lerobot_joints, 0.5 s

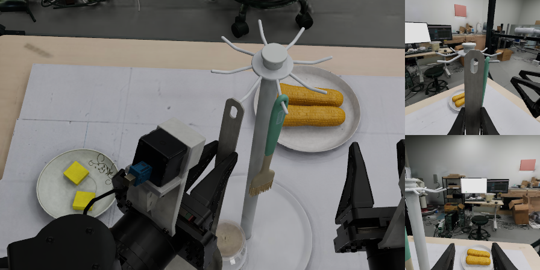R joints 31 12 27 -3 24 -5, 214 -183 348, 98 11 19, 11 -99 0, 46. L joints -72 48 47 -1 -36 -2, 191 -25 366, 82 -58 -3, -58 -82 0, 19. Camera -74 -21 818, 54 3 -84, 5 -100 0
{"right_j1.pos": 30.5, "right_j2.pos": 12.3, "right_j3.pos": 27.4, "right_j4.pos": -2.9, "right_j5.pos": 23.6, "right_j6.pos": -5.0, "right_grip.pos": 48, "left_j1.pos": -71.6, "left_j2.pos": 48.3, "left_j3.pos": 47.0, "left_j4.pos": -0.7, "left_j5.pos": -36.2, "left_j6.pos": -1.6, "left_grip.pos": 20}

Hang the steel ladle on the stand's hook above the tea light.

{"right_j1.pos": 30.5, "right_j2.pos": 12.3, "right_j3.pos": 27.4, "right_j4.pos": -2.9, "right_j5.pos": 23.6, "right_j6.pos": -5.0, "right_grip.pos": 48, "left_j1.pos": -70.5, "left_j2.pos": 50.2, "left_j3.pos": 47.9, "left_j4.pos": -0.6, "left_j5.pos": -36.6, "left_j6.pos": -1.9, "left_grip.pos": 0}
